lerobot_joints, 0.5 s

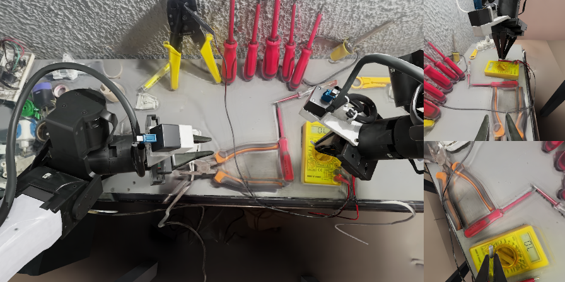R joints 14 114 89 -53 -27 -46, 389 -133 93, 6 49 -87, 89 -42 -17, 3. L joints -15 102 53 13 58 34, 365 67 141, 20 -93 -31, -98 -20 -4, 16. Camera 276 23 609, 21 7 -98, 8 -100 -5
{"right_j1.pos": 14.1, "right_j2.pos": 114.4, "right_j3.pos": 89.0, "right_j4.pos": -53.4, "right_j5.pos": -26.6, "right_j6.pos": -45.6, "right_grip.pos": 4, "left_j1.pos": -14.5, "left_j2.pos": 101.7, "left_j3.pos": 52.9, "left_j4.pos": 12.9, "left_j5.pos": 58.3, "left_j6.pos": 34.1, "left_grip.pos": 17}

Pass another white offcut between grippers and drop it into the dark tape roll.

{"right_j1.pos": 20.4, "right_j2.pos": 113.4, "right_j3.pos": 89.1, "right_j4.pos": -48.1, "right_j5.pos": -37.8, "right_j6.pos": -51.7, "right_grip.pos": 0, "left_j1.pos": -15.4, "left_j2.pos": 101.5, "left_j3.pos": 51.1, "left_j4.pos": 13.4, "left_j5.pos": 59.1, "left_j6.pos": 31.5, "left_grip.pos": 18}
